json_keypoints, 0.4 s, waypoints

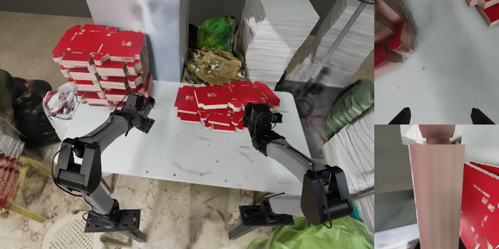R 407 -272 208, 94 -13 -33, -33 0 -94, 20. L 410 205 113, 56 -10 -82, -49 -84 -22, 69. Camera -155 31 907, 56 -3 -83, -3 -100 1
{"right": {"points": [295.1, -256.5, 247.2, 414.0, -271.9, 226.5, 400.9, -272.0, 189.1]}, "left": {"points": [343.5, 216.8, 211.5, 388.6, 167.1, 102.5, 431.9, 242.1, 122.5]}}

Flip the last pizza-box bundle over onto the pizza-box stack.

{"right": {"points": [297.8, -255.6, 255.0, 415.1, -271.7, 233.5, 409.9, -271.4, 214.2]}, "left": {"points": [360.0, 196.7, 193.9, 409.4, 145.0, 88.5, 468.0, 194.6, 126.4]}}
